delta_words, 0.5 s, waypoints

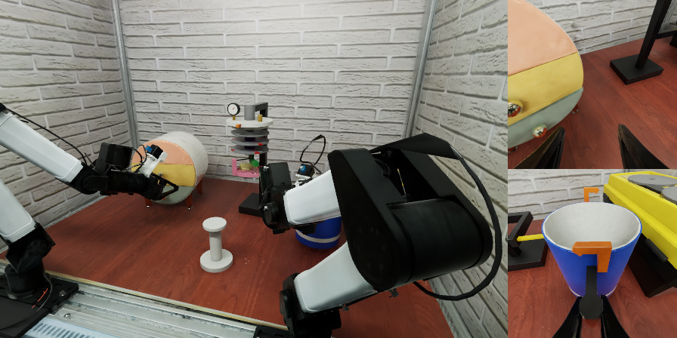R 134 330 618, 49 40 78, 84 1 -53, 18. L -266 323 789, 59 35 72, 76 5 -65, 57. Camera 462, 0 32 95, 100 0 0

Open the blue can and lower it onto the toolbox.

R right 20 up 16 away 61 tipaway 2 ccw 2 tipright 1 close 18 L right 49 up 33 near 17 tipaway 1 cw 9 tipright 4 close 13
